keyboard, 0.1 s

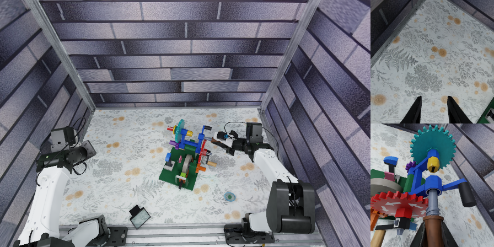R 147 704 468, -79 43 45, 29 -39 88, 22. L -417 674 395, -15 78 60, 85 -21 48, 36. Camera 903, 0 78 63, 100 0 0

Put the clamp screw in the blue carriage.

R> a1 k2 j1 x22
